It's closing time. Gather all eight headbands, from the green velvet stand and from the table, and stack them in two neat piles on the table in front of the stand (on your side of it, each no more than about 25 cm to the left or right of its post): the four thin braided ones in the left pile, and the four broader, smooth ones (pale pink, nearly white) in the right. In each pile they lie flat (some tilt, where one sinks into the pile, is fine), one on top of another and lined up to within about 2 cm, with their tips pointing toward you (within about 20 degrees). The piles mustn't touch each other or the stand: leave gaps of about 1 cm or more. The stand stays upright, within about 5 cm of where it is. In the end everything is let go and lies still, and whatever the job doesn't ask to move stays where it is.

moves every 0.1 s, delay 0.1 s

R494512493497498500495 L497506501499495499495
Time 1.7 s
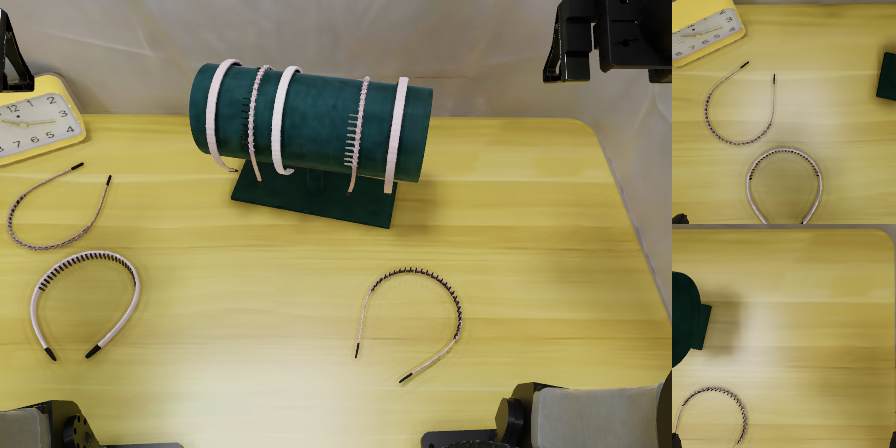C557 R561571337501589547600498500093 L423572333499588548600501500094

R489524485493497499495 L493513502497490497495
R486531479491496499490 L491518503496486496490
R483530476492495498490 L489520504495483495490
R484528476494496498490 L488521505495481495490
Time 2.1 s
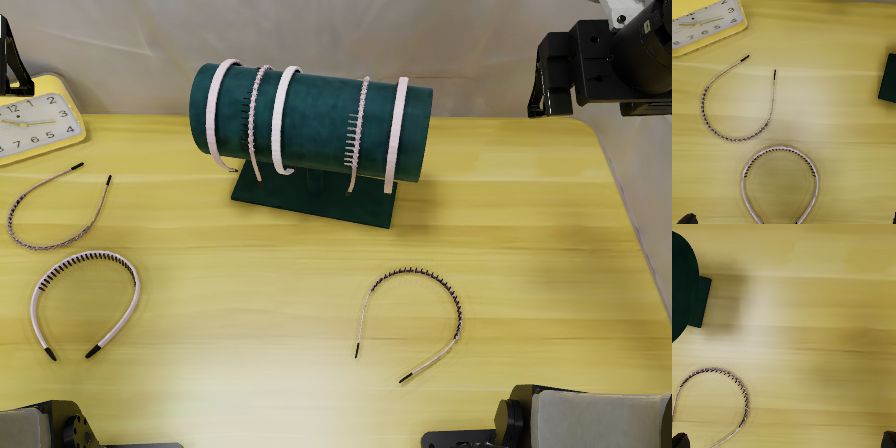C557 R558580333500593538600498504083 L422575333498589546600498507084

R485527478494496498490 L487520504495481496490
R485528478493497498490 L486521503495480496490
R485529479493497498490 L486520503496480496490
R485530479493497499490 L486520503496480496490
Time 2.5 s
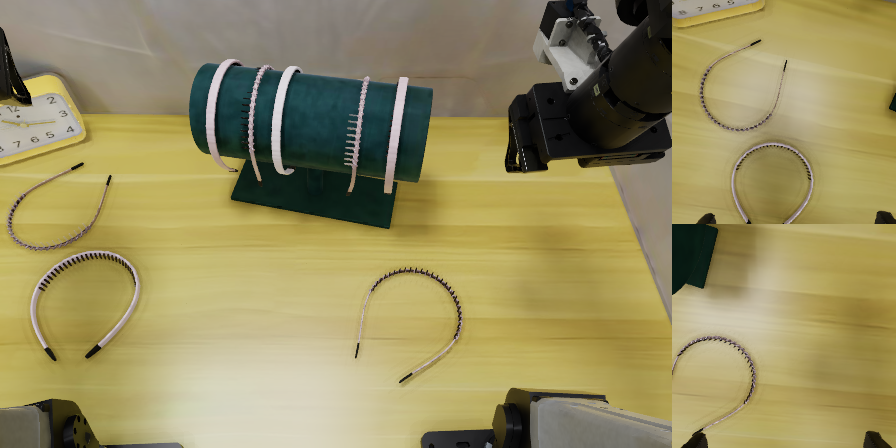C557 R553591326499596529599497511068 L420581335495591541597495523069

R486530478493497499490 L485521503495480495490
R486530478492497499490 L485521503495480495490
R485529478492497498490 L485521502495480496490
R485530478492497498490 L487522502495480496490
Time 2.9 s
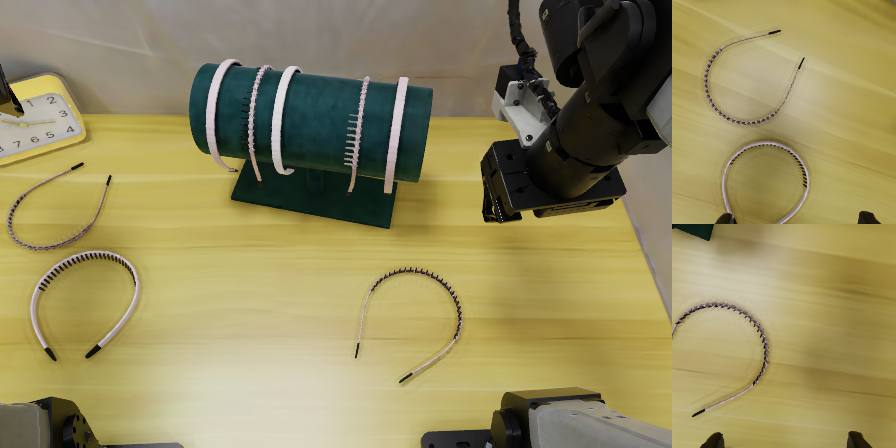C557 R548601320499598520599498516055 L417586336493593536592492537056

R485531477492498498490 L487521501495480496490
R486530477492498499490 L486521501494480496490
R486530477492498499490 L486522501494480496490
R485531478492498499490 L486523501494480496490
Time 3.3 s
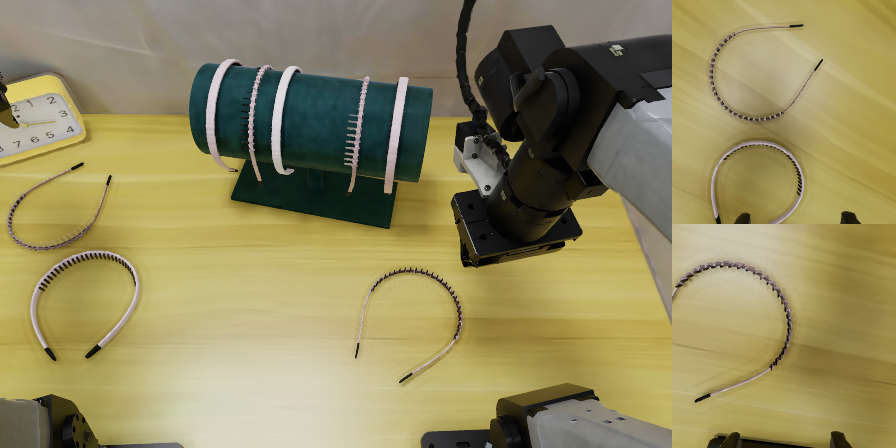C557 R542613312500600508597498522039 L414593338492595530583490555039

R485530478492498499490 L487522499494481496490
R490519485495500499493 L485525499493478495493
R496508492 L484528500492475494500
R499502497 L482531500491473494500
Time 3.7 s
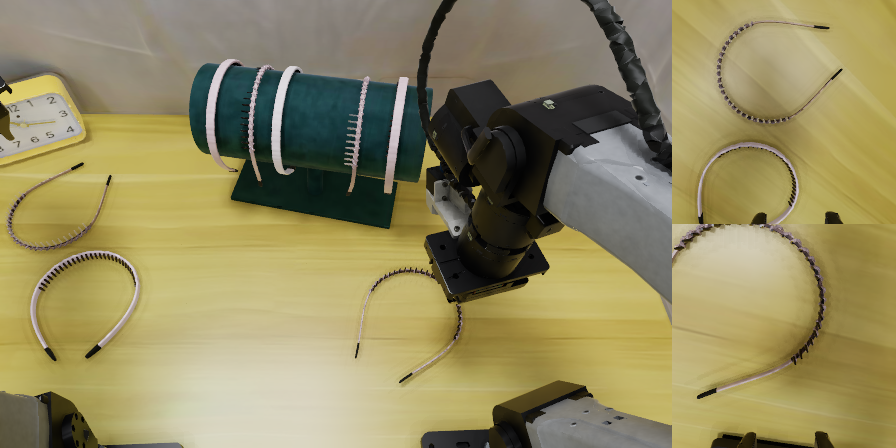C557 R537622307501600501597498526027 L410599339491597524571489569027

R500501496 L483533500491473494500
R501501495 L483531499491472494500
R501501494 L483531499491472494500
R502501494 L484529498491473494500
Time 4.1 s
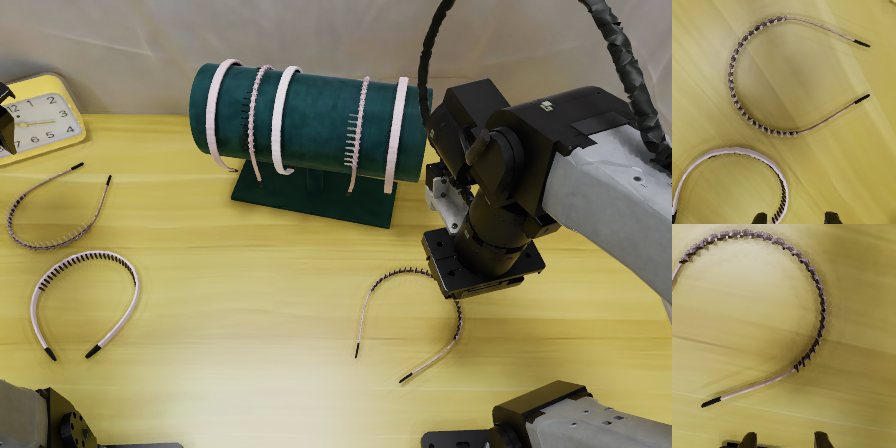C557 R537622308501600503597499524026 L406608342493599515552491585027

R502501494 L486524498493476495500
R502501494 L489517499494479496500
R501500496 L492509498496485497500
R500500497 L494507498496488497500
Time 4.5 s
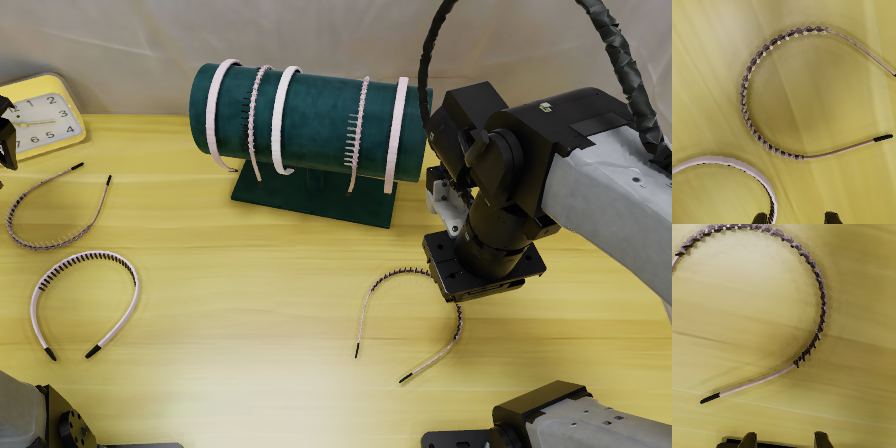C557 R537622307501600501597498524026 L402616343496600507532494595027

L495507497496489497500
L495508498496490497500
L495509497496490497500
L496509497496490497500
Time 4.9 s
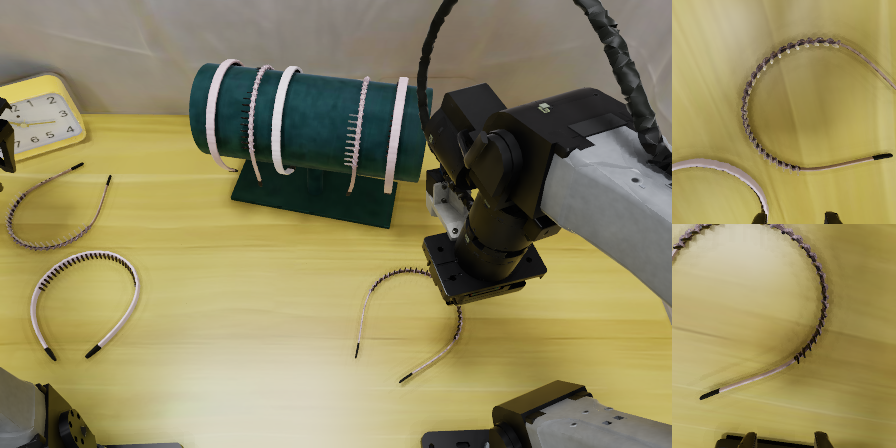C557 R537622306502600500597498524026 L400619343496600505523496597027

L496508497496490497500
L497506497496491497500
L498504497497494497500
L499502496497496497500
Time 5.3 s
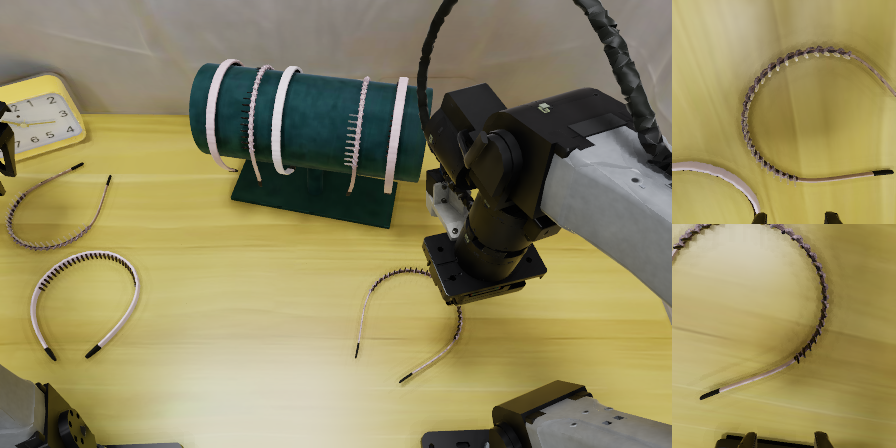C557 R537622306502600500597498524026 L399621344497600504516497599026

L500501496497497498500
L500501496497497498500
L500501495497497498500
L501501494497498498500
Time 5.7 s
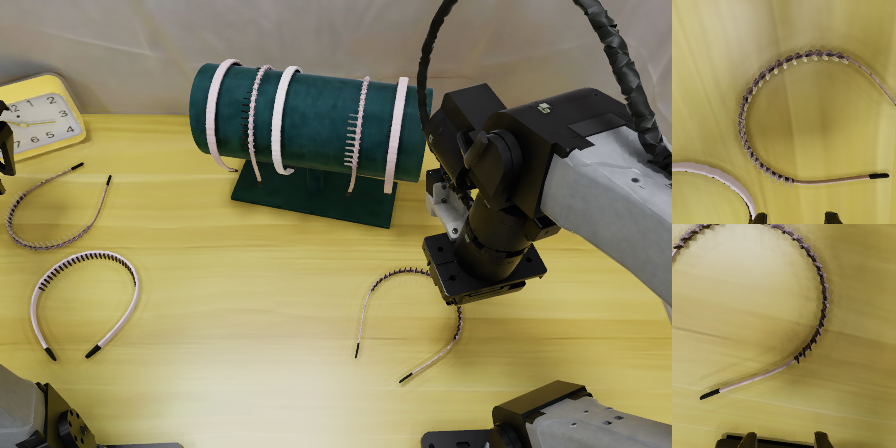C557 R537622306502600500597498524026 L399621344498600504514497599026

L501500494497499498500
L502500495
L501500497
L501500498
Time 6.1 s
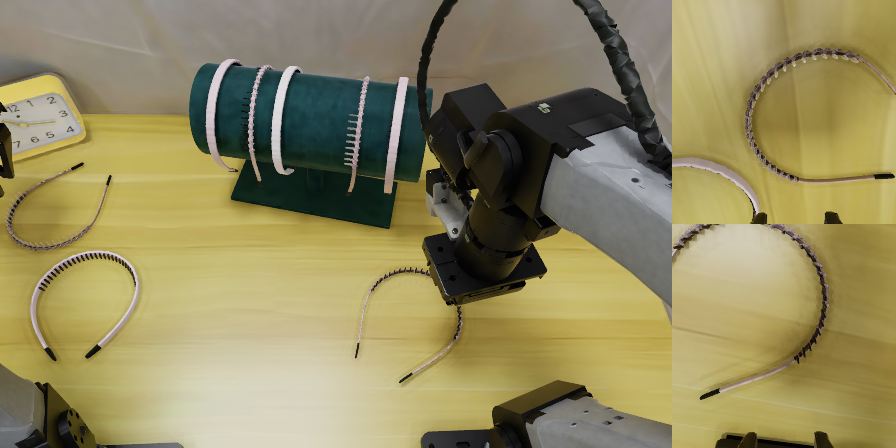C557 R537622306502600500597498524026 L399621343499600502513498599026

hold
hold
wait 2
L501513492500499501500
L503525483500497501500
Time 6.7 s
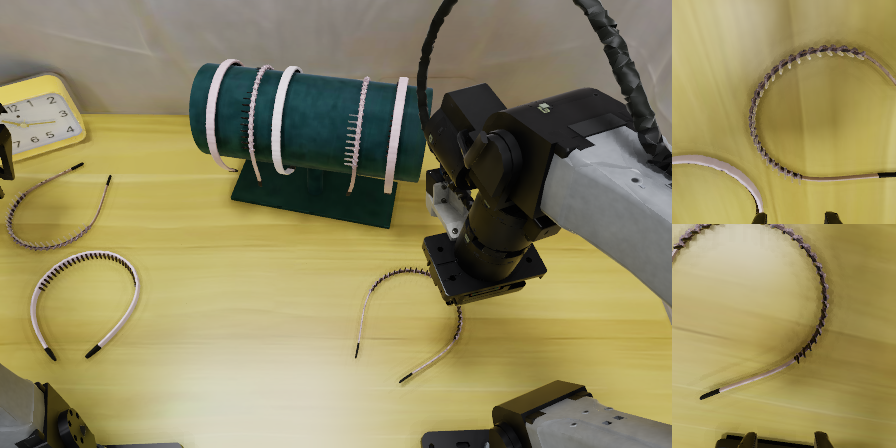C557 R537622306502600500597498524026 L399622343500600501513499599026

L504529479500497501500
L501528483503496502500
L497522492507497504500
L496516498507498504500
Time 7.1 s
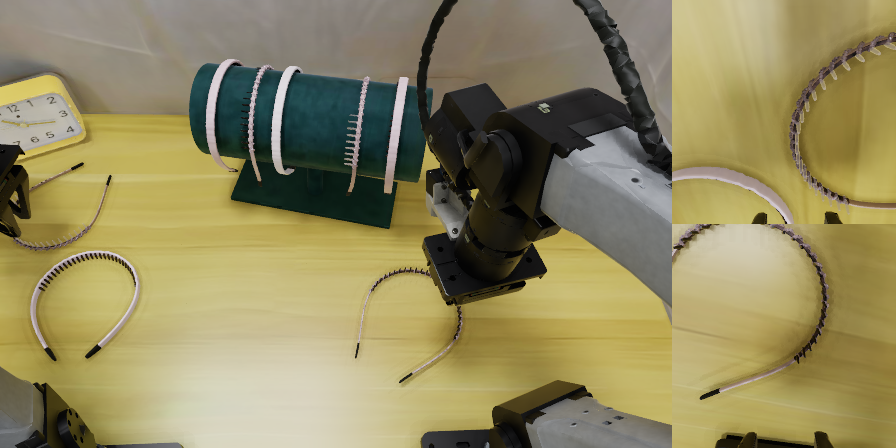C557 R537622306502600500597498524026 L402633334503600495510505599026

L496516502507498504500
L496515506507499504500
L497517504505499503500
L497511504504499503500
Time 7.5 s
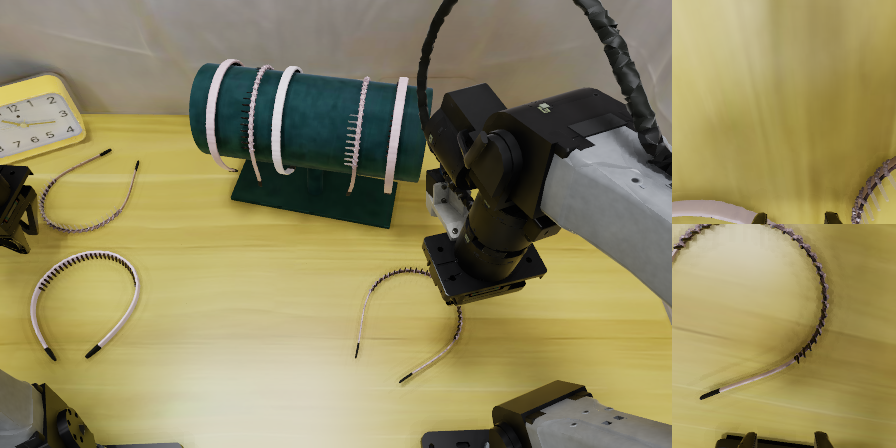C557 R537622306502600500597498524026 L401640333501600497509502600026

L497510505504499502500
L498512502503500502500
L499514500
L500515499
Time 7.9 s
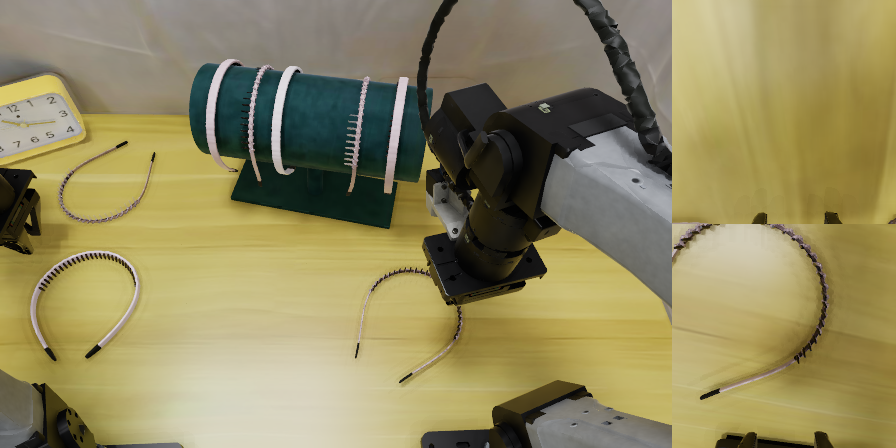C557 R537622306502600500597498524026 L401642334500600501508499600026

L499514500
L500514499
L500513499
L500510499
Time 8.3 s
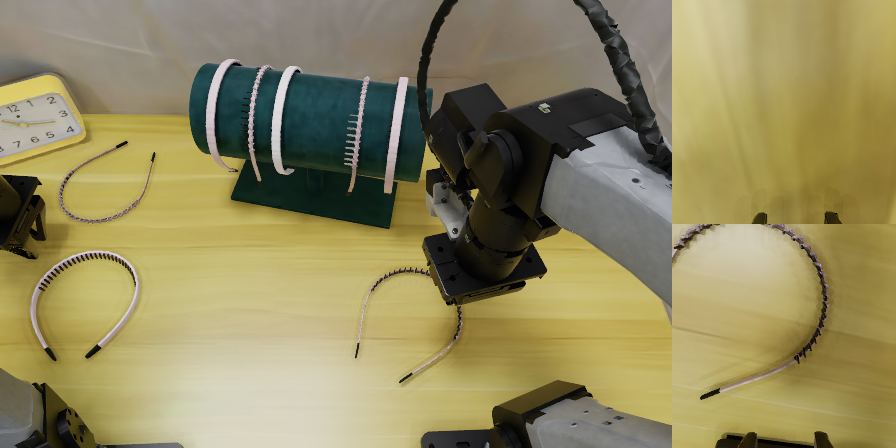C557 R537622306502600500597498524026 L401645334500600501508499600026

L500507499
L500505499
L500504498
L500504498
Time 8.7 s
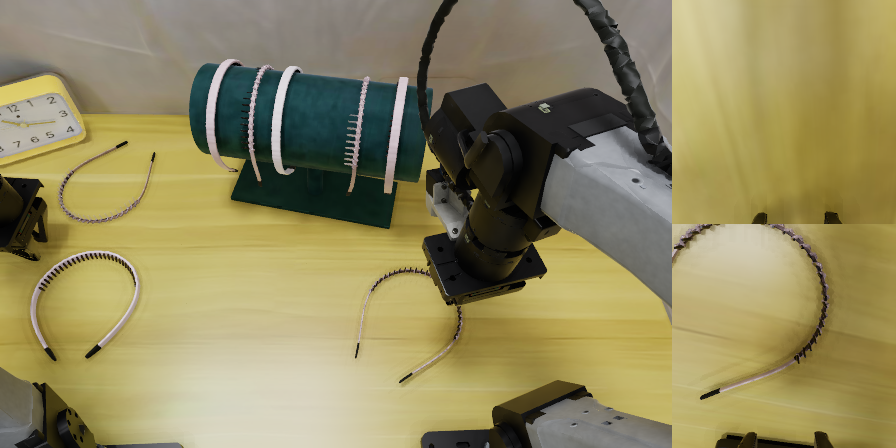C557 R537622306502600500597498524026 L401646335499600501508499600026

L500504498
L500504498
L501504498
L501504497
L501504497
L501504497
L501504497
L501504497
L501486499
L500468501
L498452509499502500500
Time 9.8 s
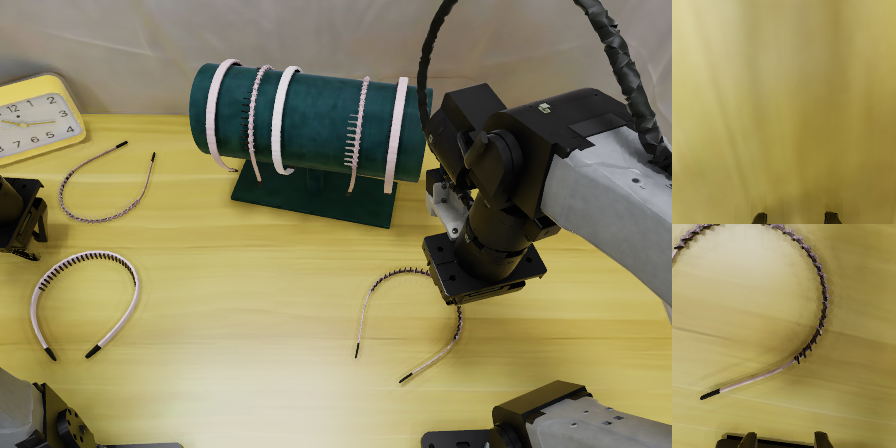C557 R537622306502600500597498524026 L401646334500600501508499600026

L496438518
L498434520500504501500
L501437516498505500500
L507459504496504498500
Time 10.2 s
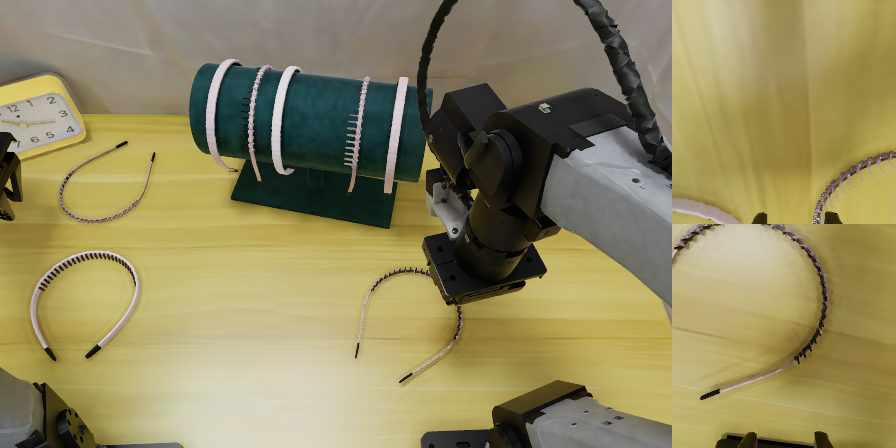C557 R537622306502600500597498524026 L397629343497600506509494599026

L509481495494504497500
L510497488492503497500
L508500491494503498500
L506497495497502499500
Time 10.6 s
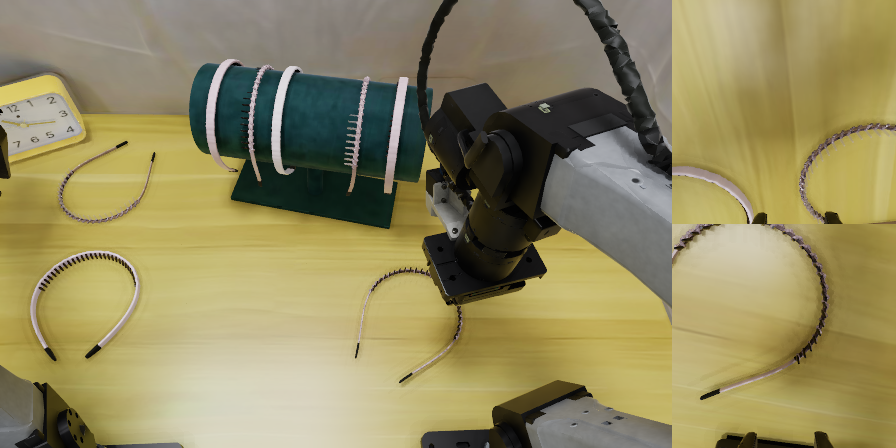C557 R537622306502600500597498524026 L397622344498600503510497599026

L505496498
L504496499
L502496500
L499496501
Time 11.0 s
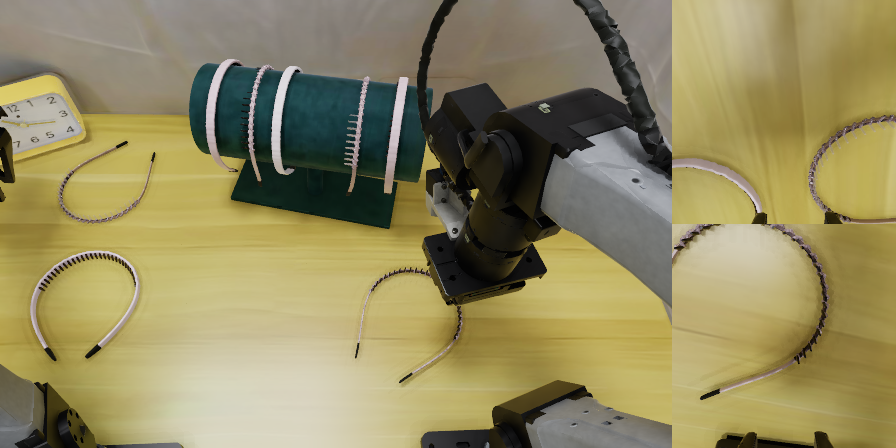C557 R537622306502600500597498524026 L399623343500600501512499599026

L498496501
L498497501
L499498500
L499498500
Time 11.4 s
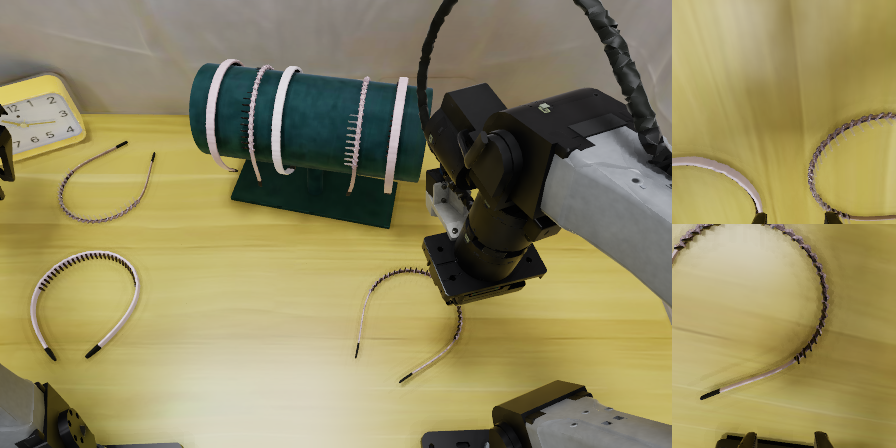C557 R537622306502600500597498524026 L399622343500600501512499599026

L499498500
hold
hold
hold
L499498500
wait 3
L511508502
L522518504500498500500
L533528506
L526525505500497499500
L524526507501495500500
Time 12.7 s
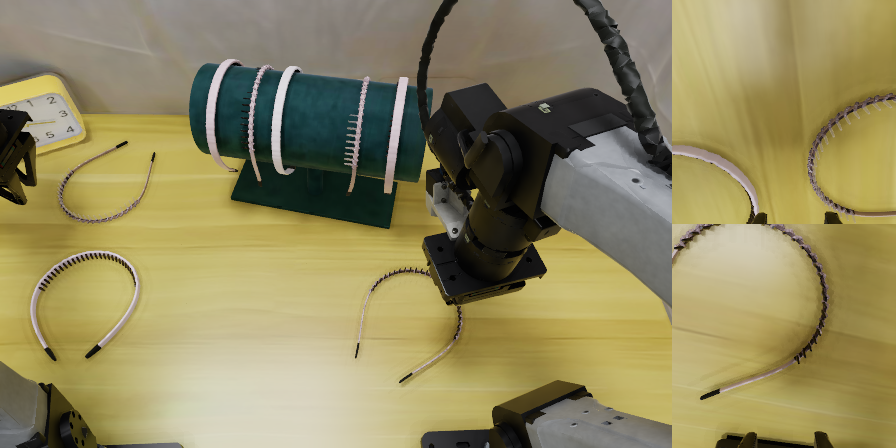C557 R537622306502600500597498524026 L406626343499600500514500599026

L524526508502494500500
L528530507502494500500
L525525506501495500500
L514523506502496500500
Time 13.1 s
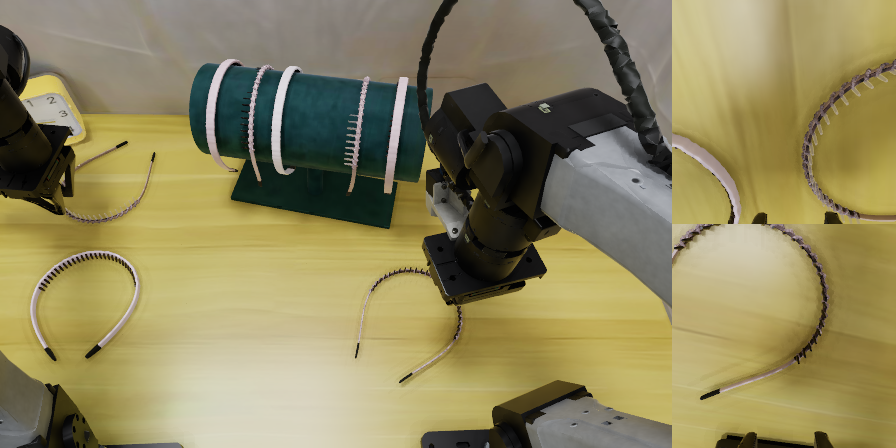C557 R537622306502600500597498524026 L414633344499600500512500599026

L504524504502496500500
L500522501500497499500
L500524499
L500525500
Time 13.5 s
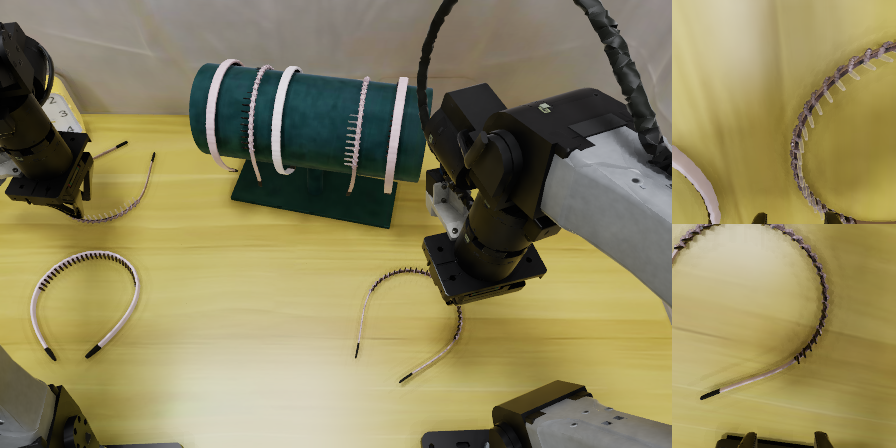C557 R537622306502600500597498524026 L417636346498600503510497599026

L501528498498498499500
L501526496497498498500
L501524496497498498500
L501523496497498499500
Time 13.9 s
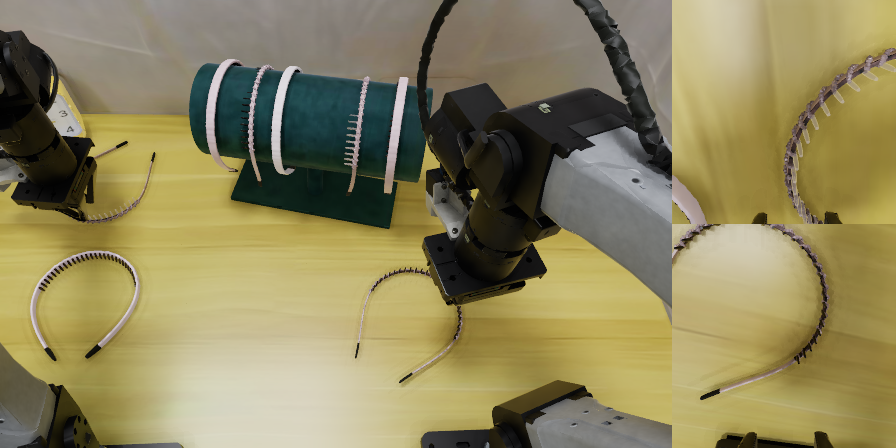C557 R537622306502600500597498524026 L416639347498600504510496599026

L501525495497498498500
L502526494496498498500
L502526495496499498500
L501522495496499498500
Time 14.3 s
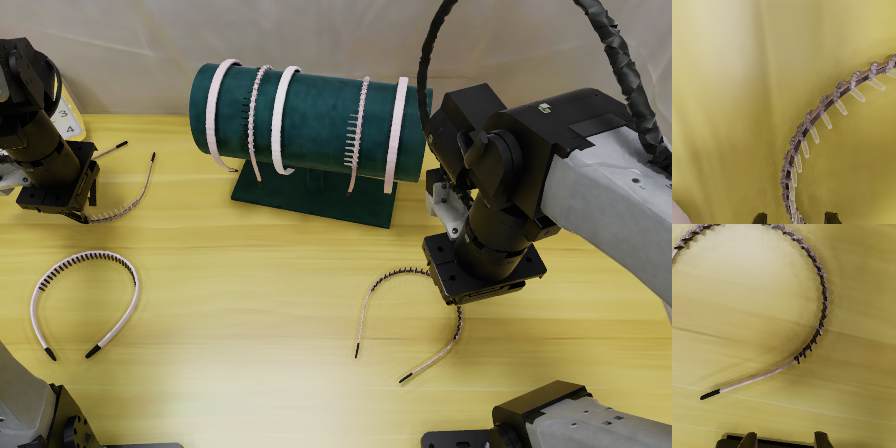C557 R537622306502600500597498524026 L416642347498600505509496599026

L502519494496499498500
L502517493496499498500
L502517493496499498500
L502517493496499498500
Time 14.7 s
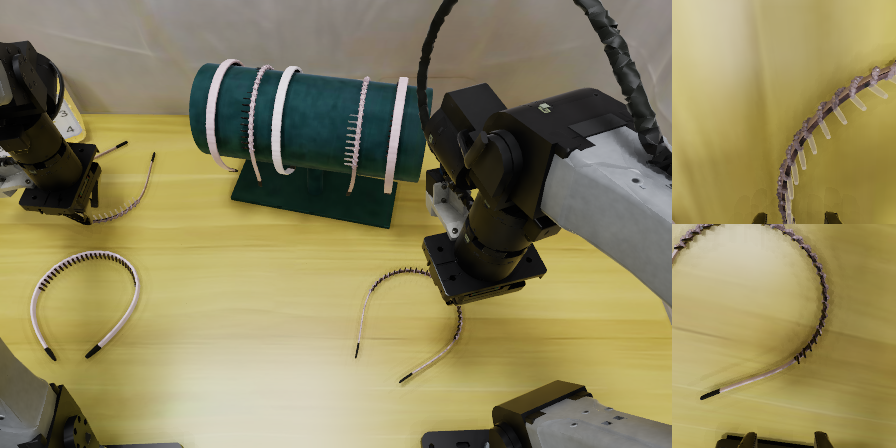C557 R537622306502600500597498524026 L416643347498600505509496599026

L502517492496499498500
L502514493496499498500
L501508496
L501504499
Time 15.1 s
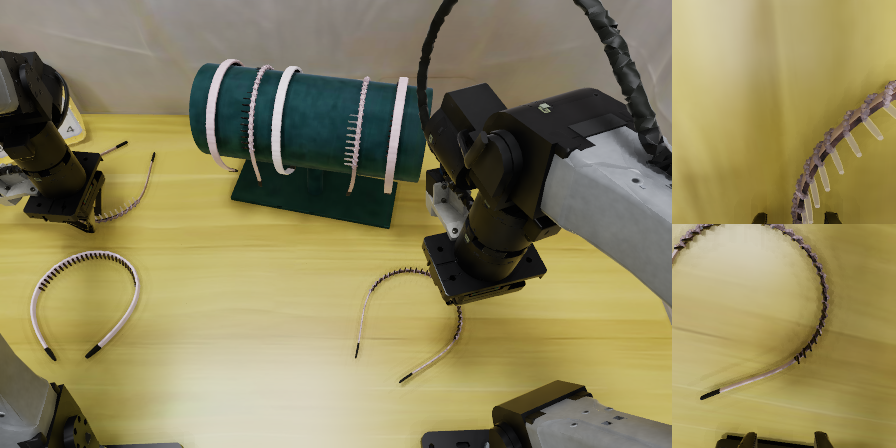C557 R537622306502600500597498524026 L417646346499600502509498600026

L501504499
L501504499
L501504499
L501504499
L501504499
L501504499
L501504499
L501504499
L501504499
L501504499499499499495
L501504499499499499495
L501504499500499499490
L501503501500500499490
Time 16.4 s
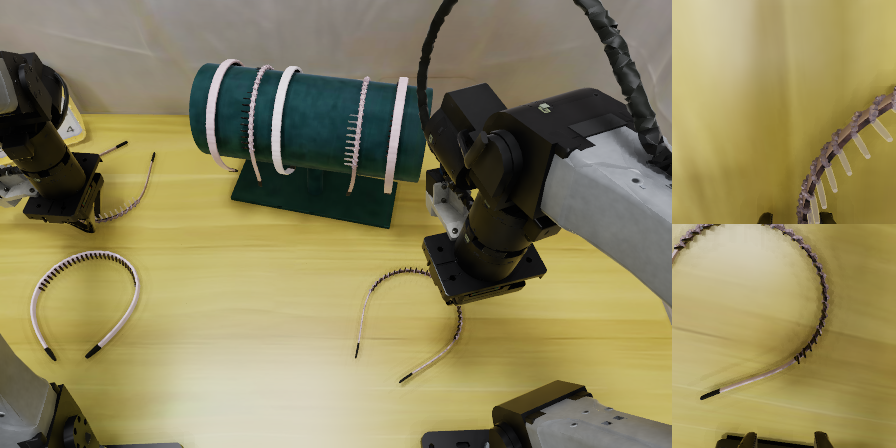C557 R537622306502600500597498524026 L416646345499600501508499600021

L501503501500500500491
L501503501500500500493
L501503502501500500494
L501503502501501500495
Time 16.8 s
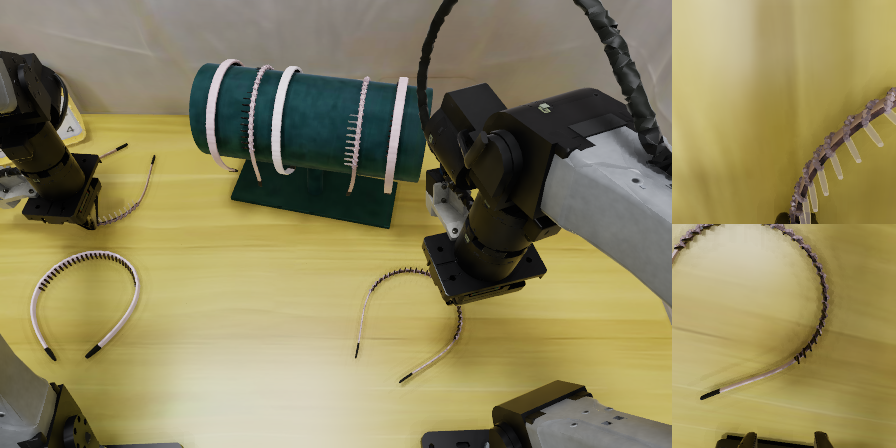C557 R537622306502600500597498524026 L416646345499600500508500600008

L501490500
L501477499
L499472496501507500500
L496467493501512500500
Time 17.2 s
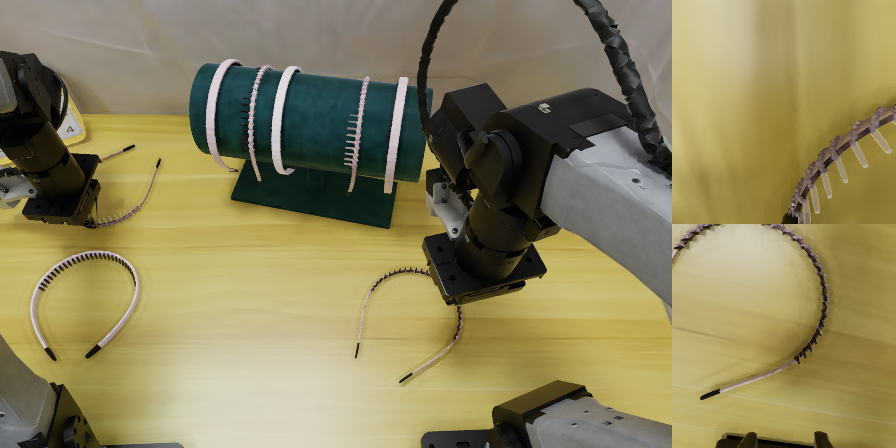C557 R537622306502600500597498524026 L416646345499600500508500600003

L492467489502519500505
L489468487503523500500
L488472485503526501500
L489477481502529501500
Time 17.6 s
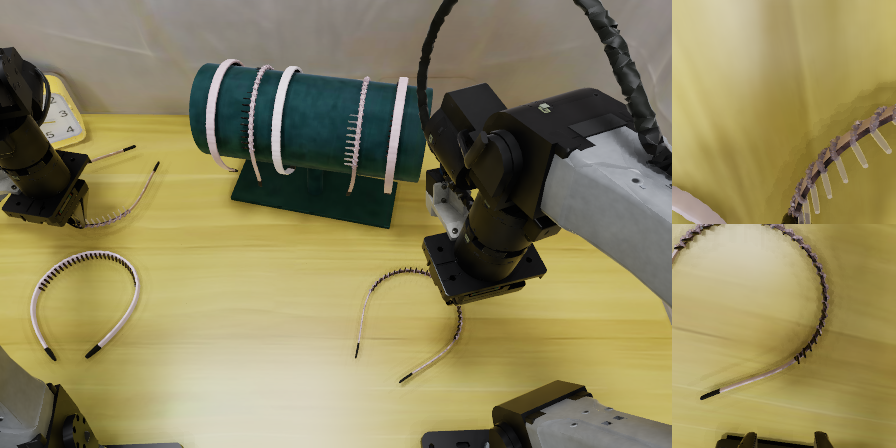C557 R537622306502600500597498524026 L414642342500600500522500598003

L493481478501531500500
L495482479501531500500
L499482481502532501500
L502481483502532501500
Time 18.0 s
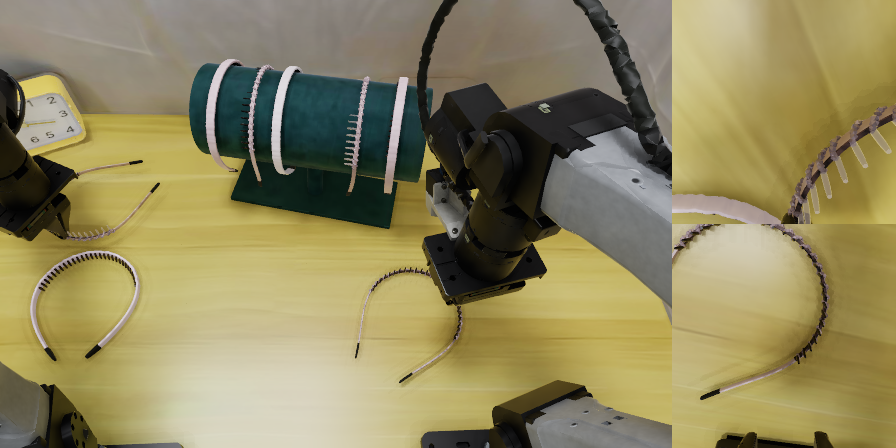C557 R537622306502600500597498524026 L411640336500600499546500589003

L505481484502532501500
L505481485503531501500
L508482485503531501500
L510482485502531501500
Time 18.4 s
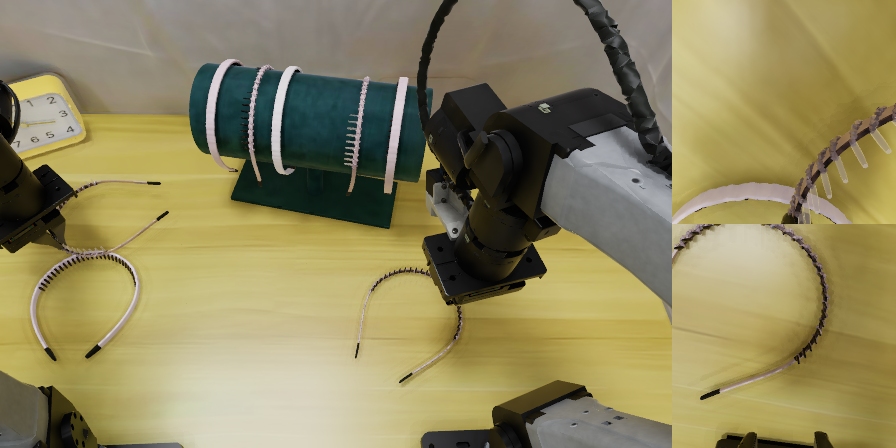C557 R537622306502600500597498524026 L412639331500600500569500572003

L513482487502531501500
L515482487502532500500
L518483487502532500500
L519483487502532500500
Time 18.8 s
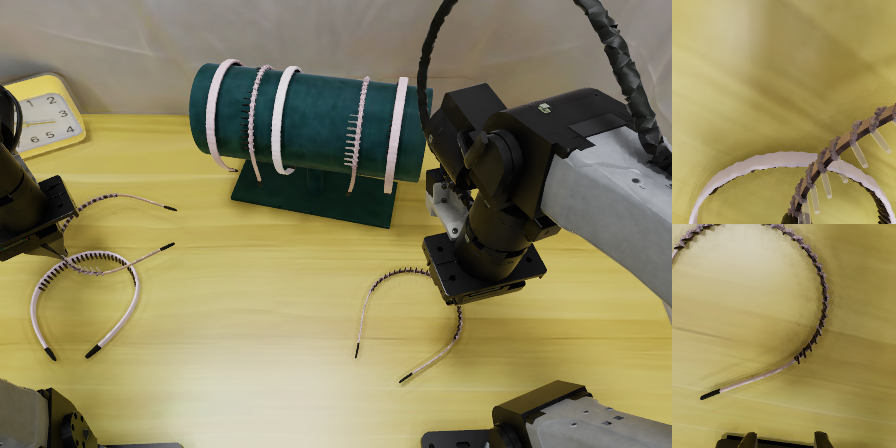C557 R537622306502600500597498524026 L414637328501600500584500554003

L520483487502531501500
L521483487502531501500
L521483487502531501500
L520484488502531500500
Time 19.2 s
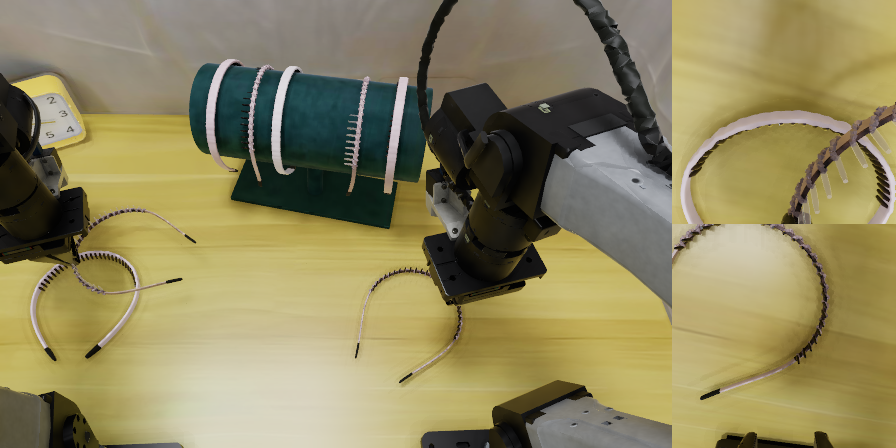C557 R537622306502600500597498524026 L420636324501600500597499524003

L520485488502531500500
L521485489502531500500
L521485489502530500500
L521485490502530500500
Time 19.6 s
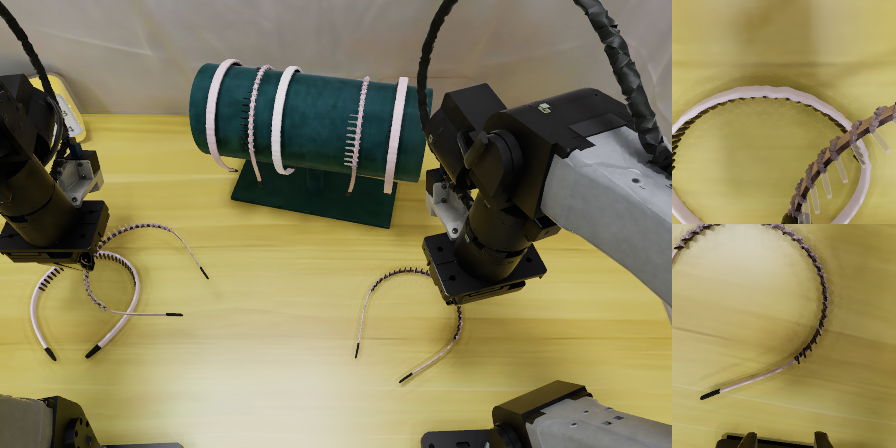C557 R537622306502600500597498524026 L426634321501600500600499496003

L521486491502530500500
L521487492502530500500
L521487493502530500500
L521487494502530500500
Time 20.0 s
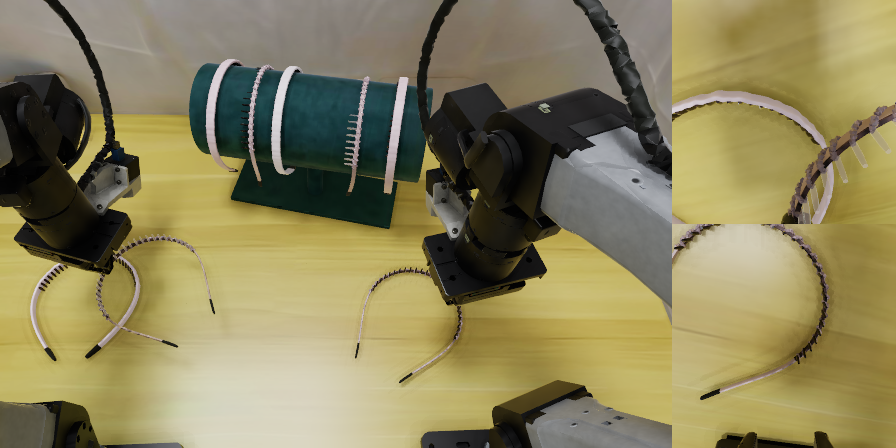C557 R537622306502600500597498524026 L431633320501600500596499471003

L521487496502530500500
L521487497502530500500
L521487500502529500500
L521486502502529500500
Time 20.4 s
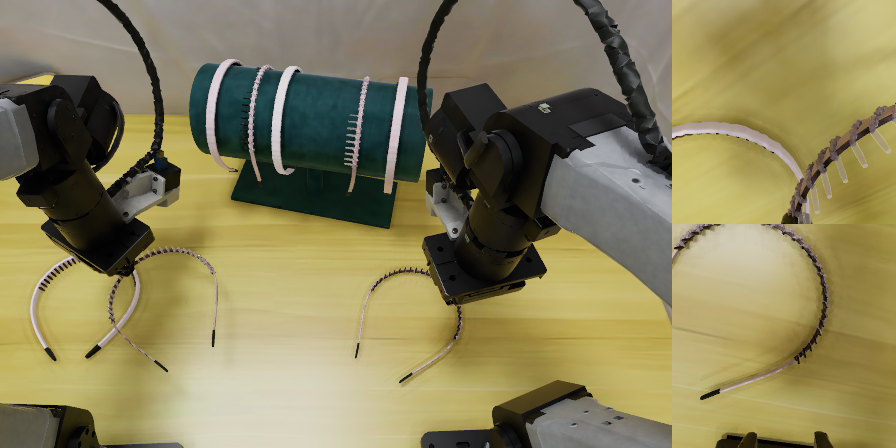C557 R537622306502600500597498524026 L439632319501600499582499443003

L521486506503529499500
L521486508503529499500
L520487508502528499500
L519487508502526499500
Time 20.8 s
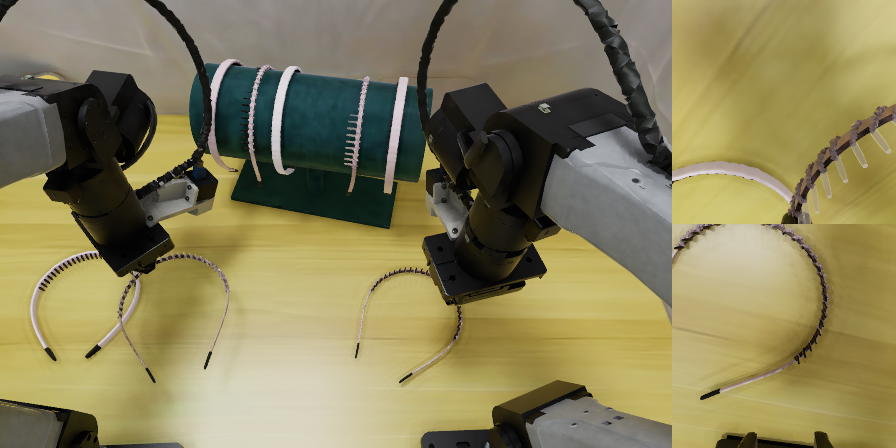C557 R537622306502600500597498524026 L445632320501600499563499423003

L516487507502522499500
L510487504502515499500
L509488503502513499500
L509488503502513499500
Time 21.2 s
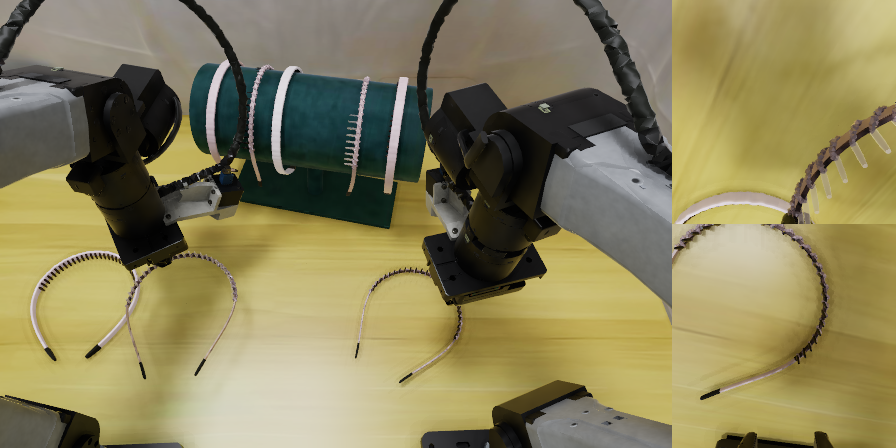C557 R537622306502600500597498524026 L449631322501600499548499412003

L511488504502514499500
L512487504502514499500
L511487504502513499500
L508487503502510499500
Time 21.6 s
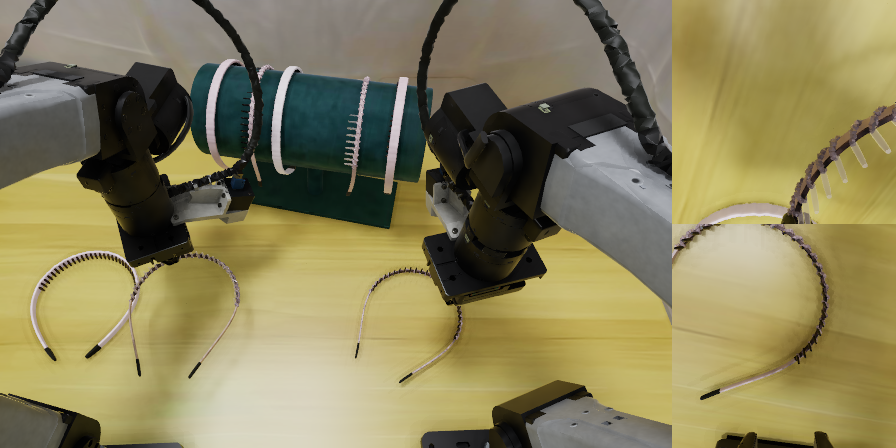C557 R537622306502600500597498524026 L452631323501600499538499408003

L505488501502507499500
L503488501502505499500
L503488500502504499500
L503488500502503499500
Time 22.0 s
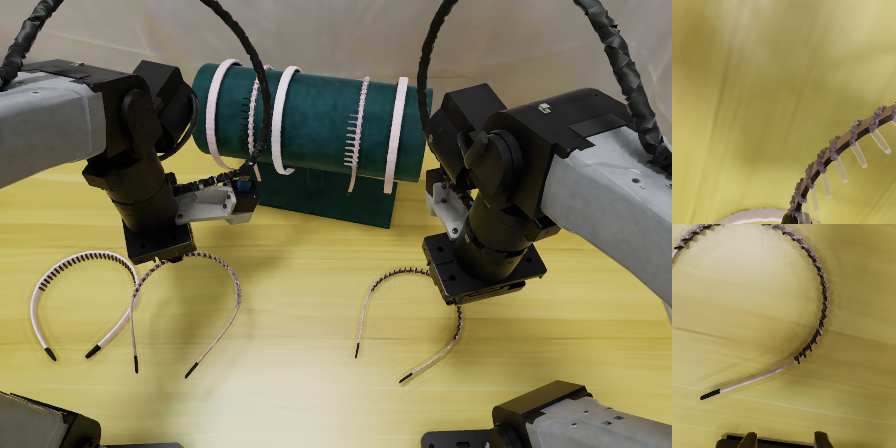C557 R537622306501600500597498524026 L452631323501600499534499406003

L503488501502503499500
L503489501502502499500
L502491501
L501494499
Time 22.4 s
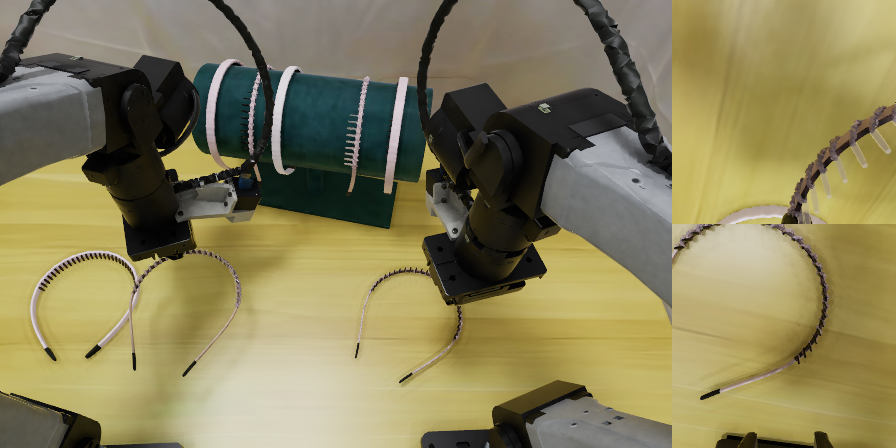C557 R537622306501600500597498524026 L453630324501600499532499405003

L501496499
hold
hold
hold
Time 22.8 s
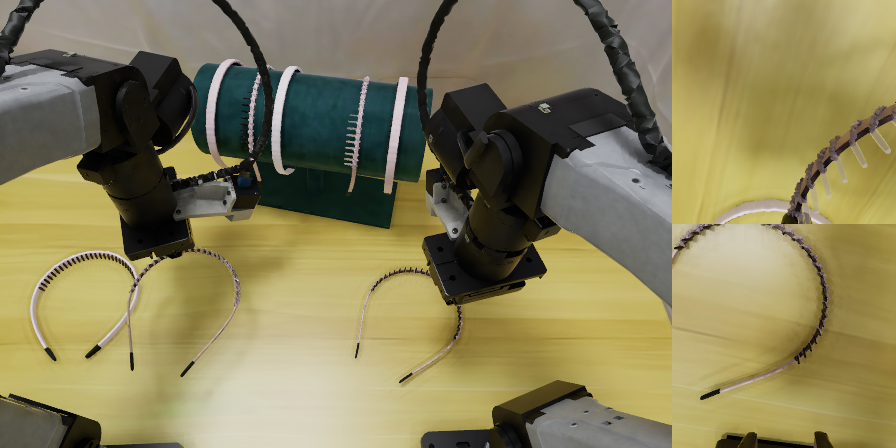C557 R537622306501600500597498524026 L453628323501600500531500405003

hold
R506510509500499500500 L501510501500498500500
R512521518 L501520501500495500500
R515527522500498500500 L501526500500494500500
R514534524500496500500 L500534498499493501500
R511534524501495501500 L500536500499493501500
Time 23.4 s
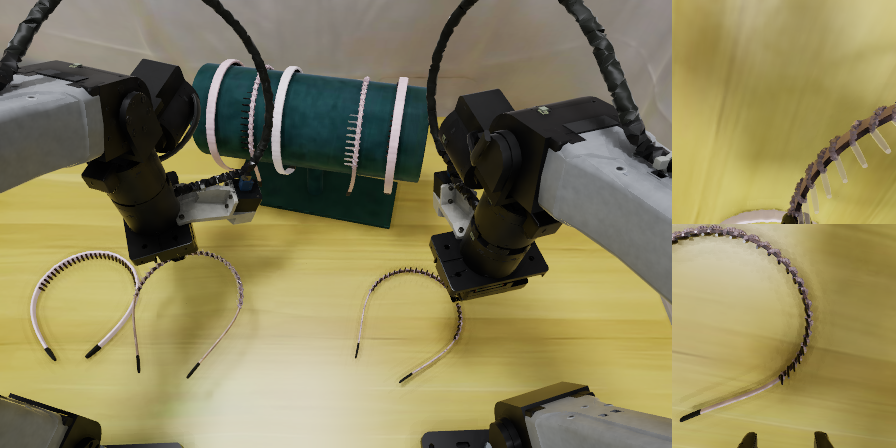C557 R541628309502600499597498523026 L453631323502600501533501406003

R507527520502495501500 L500530501500494501500
R504526516502496501500 L500525502501495501500
R501523512503497501500 L500521503501496501500
R502524508 L499520502500497501500
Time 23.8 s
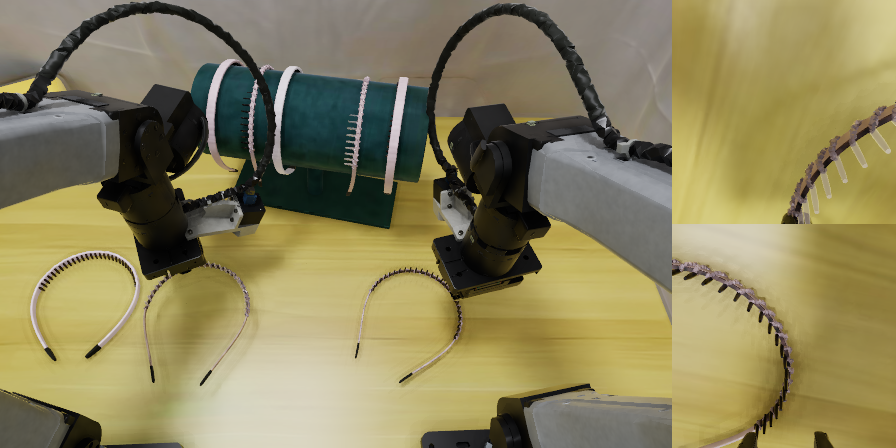C557 R543636314502600499597499526026 L454638323502600501537501407003

R502518506 L498518500499497501500
R501515506 L497516498
R501514505 L497515498
R501514503 L497516497
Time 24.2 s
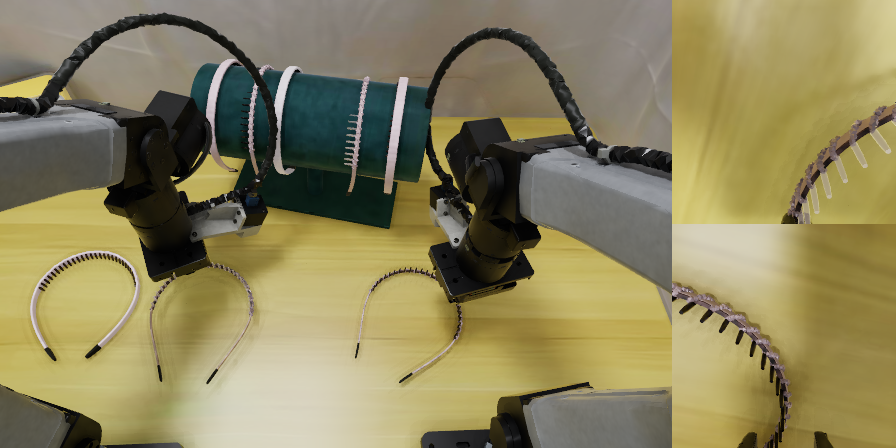C557 R543641315501600501596498527026 L454640324502600503538502408003

R501514501 L497516496498498502500
R501513502 L496515496498498502500
R501513501 L496515496
R501513501 L496515496
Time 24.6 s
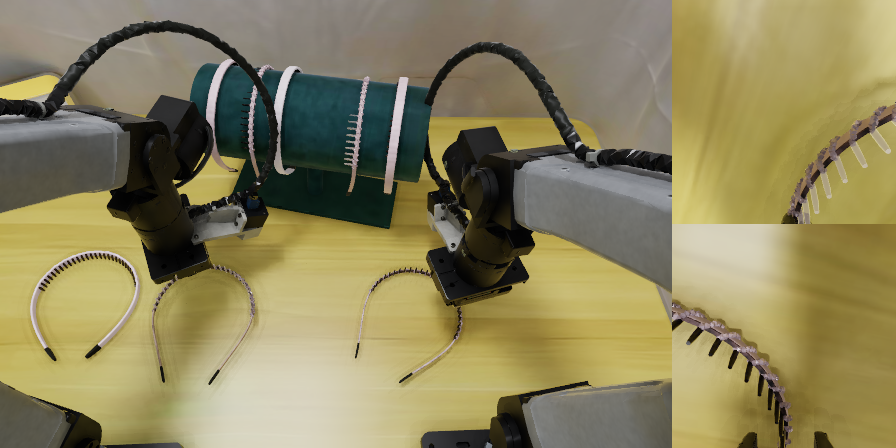C557 R543645315501600501596498527026 L454642324502600503539502408003

R501510501 L496514495
R502507500 L496512496
R502505500 L496510496
R502504499 L496510496498498502500
